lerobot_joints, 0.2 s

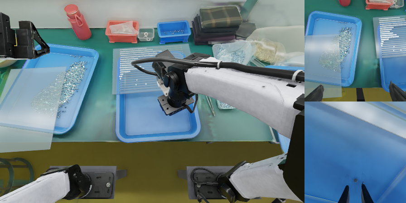R joints 32 98 61 -51 0 6, 246 -70 36, 2 2 -100, 45 -89 0, 15. L joints 14 77 100 -84 7 11, 276 276 311, 49 0 -87, 1 -100 1, 92. Camera 50 1 552, 40 0 -91, 0 -100 0
{"right_j1.pos": 32.5, "right_j2.pos": 97.9, "right_j3.pos": 60.6, "right_j4.pos": -51.5, "right_j5.pos": 0.3, "right_j6.pos": 6.5, "right_grip.pos": 17, "left_j1.pos": 13.5, "left_j2.pos": 77.3, "left_j3.pos": 99.5, "left_j4.pos": -84.2, "left_j5.pos": 7.3, "left_j6.pos": 11.3, "left_grip.pos": 100}

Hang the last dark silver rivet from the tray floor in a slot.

{"right_j1.pos": 32.6, "right_j2.pos": 98.3, "right_j3.pos": 60.0, "right_j4.pos": -50.1, "right_j5.pos": 0.6, "right_j6.pos": 7.6, "right_grip.pos": 16, "left_j1.pos": 13.5, "left_j2.pos": 77.3, "left_j3.pos": 99.5, "left_j4.pos": -84.2, "left_j5.pos": 7.3, "left_j6.pos": 11.3, "left_grip.pos": 100}
